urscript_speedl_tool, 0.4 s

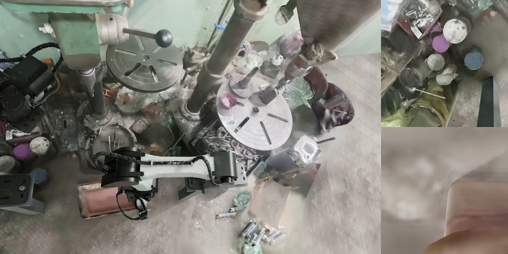R 47 1099 151, -18 98 -4, -94 -19 -29, 4. L -286 652 278, -23 95 21, 88 30 -38, 35. Camera 1100, 25 88 41, 96 -27 0

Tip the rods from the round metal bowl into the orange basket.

speedl(in_tool([0.011, 0.039, -0.071, -0.02, -0.03, 0.19]), a=5) # right
rq_move(255) # right
speedl(in_tool([-0.008, 0.037, 0.028, 0.01, -0.06, 0.10]), a=5) # left
rq_move(163) # left
